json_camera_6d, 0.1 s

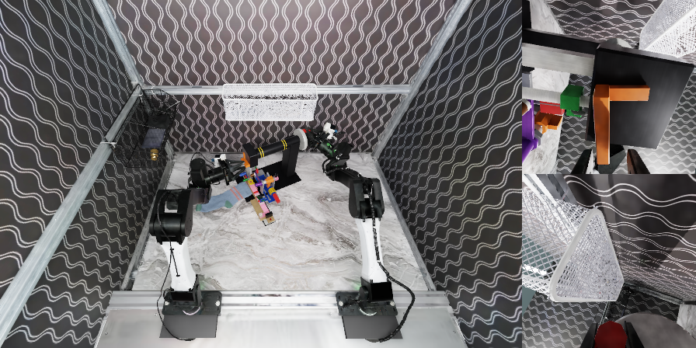R 208 -196 982, -72 -69 12, -16 32 93, 19. L -81 -35 915, 90 -35 28, -8 -74 -67, 28. Camera 900, 0 -63 -78
{"right": {"position": [0.208, -0.196, 0.982], "rotation": [0.681, -0.649, 0.339, -0.157, 0.323, 0.933], "gripper": 0.019}, "left": {"position": [-0.081, -0.035, 0.915], "rotation": [-0.437, -0.577, 0.690, -0.078, -0.740, -0.668], "gripper": 0.028}}

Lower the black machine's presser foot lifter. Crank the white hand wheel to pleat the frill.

{"right": {"position": [0.207, -0.197, 0.980], "rotation": [0.680, -0.652, 0.335, -0.157, 0.318, 0.935], "gripper": 0.011}, "left": {"position": [-0.083, -0.031, 0.917], "rotation": [-0.441, -0.569, 0.694, -0.078, -0.746, -0.661], "gripper": 0.028}}
